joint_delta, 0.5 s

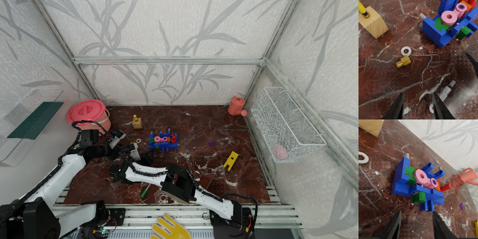R joints 73 147 125 -72 68 52, 290 111 88, 88 -30 -37, 0 -78 63, 44. L joints 5 71 44 -31 28 38, 303 255 118, 51 -42 -75, -64 -77 0, 34. Camera -53 -57 797, 64 0 -77, 0 -100 0

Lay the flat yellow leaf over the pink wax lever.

R399302266506422582499 L423483483487458426499
